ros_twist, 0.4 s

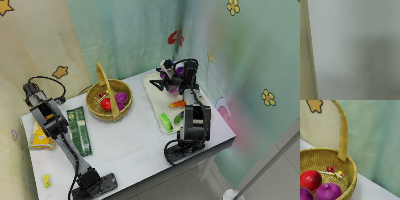R 315 -216 244, 74 66 -13, 67 -74 0, 80. L 509 341 28, 38 1 -93, -92 -5 -38, 0. Camera -417 143 1164, 54 -24 -81, -42 -91 -1

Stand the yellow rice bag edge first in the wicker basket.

right_twist: {linear: {x: 0.000, y: 0.000, z: 0.000}, angular: {x: 0.00, y: 0.00, z: 0.00}}
right_gripper: {position: 0.079}
left_twist: {linear: {x: -0.001, y: 0.000, z: -0.001}, angular: {x: 0.00, y: -0.01, z: 0.00}}
left_gripper: {position: 0.000}
